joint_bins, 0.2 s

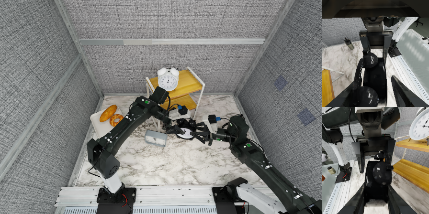R joints 19 53 41 0 -54 -7, 224 -82 297, 28 95 -13, 96 -29 -5, 40. L joints -36 99 103 -63 54 52, 236 -35 308, -22 -84 -50, -97 26 0, 66. Camera -120 72 880, 64 0 -77, -1 -100 0

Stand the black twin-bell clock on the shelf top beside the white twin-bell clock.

117 130 135 119 130 124 0 142 116 124 117 124 136 183
